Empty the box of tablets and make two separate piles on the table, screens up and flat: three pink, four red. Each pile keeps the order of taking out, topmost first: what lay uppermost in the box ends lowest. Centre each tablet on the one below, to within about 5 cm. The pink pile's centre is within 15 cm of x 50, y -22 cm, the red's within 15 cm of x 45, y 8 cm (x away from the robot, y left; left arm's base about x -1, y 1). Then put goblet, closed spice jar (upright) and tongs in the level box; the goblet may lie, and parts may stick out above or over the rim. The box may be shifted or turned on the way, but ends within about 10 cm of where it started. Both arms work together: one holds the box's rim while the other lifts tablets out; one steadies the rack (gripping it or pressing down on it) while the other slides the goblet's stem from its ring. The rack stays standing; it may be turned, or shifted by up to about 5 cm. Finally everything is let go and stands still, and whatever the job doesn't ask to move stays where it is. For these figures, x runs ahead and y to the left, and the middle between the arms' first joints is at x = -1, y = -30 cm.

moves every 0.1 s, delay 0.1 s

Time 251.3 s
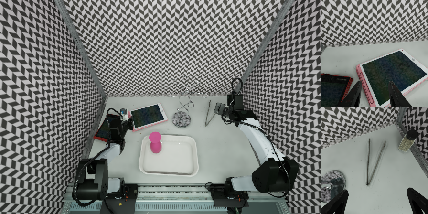C552 R598669380520570569594506467087 L448684380514528595599501486039

R536500514497513498500
R543502520496515498500
R535502512497512498500
R533504511496512498500
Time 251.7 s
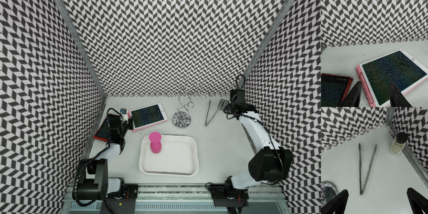C552 R608671386528572564590504457087 L448684380514528595599501486039

R534504512497512498500
R540504520497514498500
R534505512497512498500
R534506511497511498495
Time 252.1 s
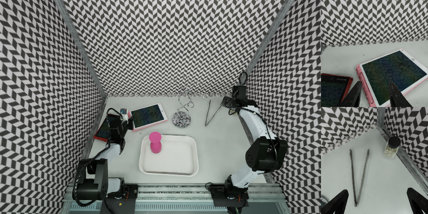C552 R615674392533573560586502450087 L448684380514528595599501486039

R535506512497511498495
R540506519498512498500
R544511520498514498500
R543513518497514498500
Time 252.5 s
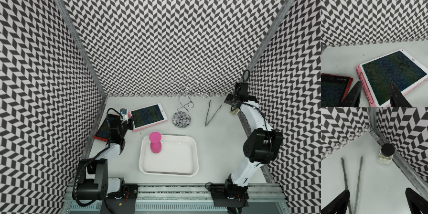C552 R626678399539574555581501441083 L448684380514528595599501486039

R539511516497512498500
R539510517498512498500
R540511516499512498500
R536510513499510498500
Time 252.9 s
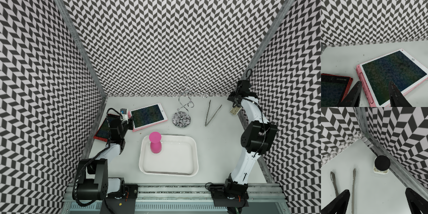C552 R636682408544575550575500434083 L448684380514528595599501486039

R532513510498509498500
R527512509498508498500
R524510509499507498500
R522508506499506499500
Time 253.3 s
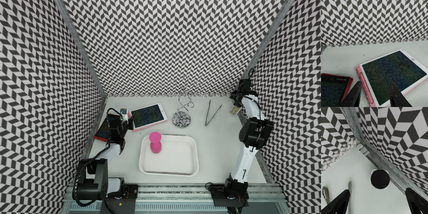C552 R643686413547574548571500430083 L448684380514528595599501486039

R520507503498506499500
R518505502499505499500
R515505501499505498500
R513506500498504498500
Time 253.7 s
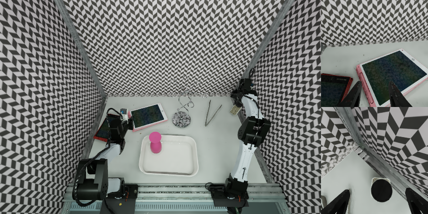C552 R647689417548574547570501428083 L448684380514528595599501486039

R514505501499504498500
R514505501499504498500
R515505501499504498500
R514503500499504498500
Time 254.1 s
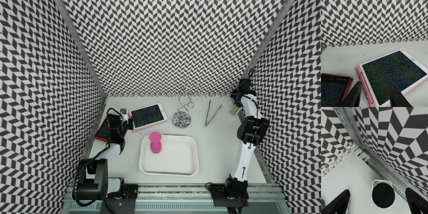C552 R648691419549574547569501428083 L448684380514528595599501486039

R513501497499504498500
R511500495499504499500
R511499494499504499500
R511500494499504499500
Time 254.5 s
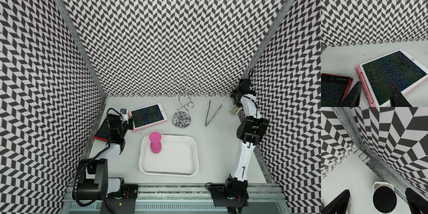C552 R649692420549573548569501428083 L448684380514528595599501486039

R511500494499504499500
R509500495499503499500
R506500496
R502501498
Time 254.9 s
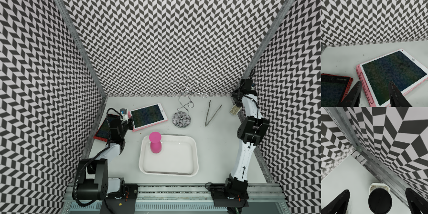C552 R651691419551573546567500426083 L448684380514528595599501486039

hold
hold
hold
hold
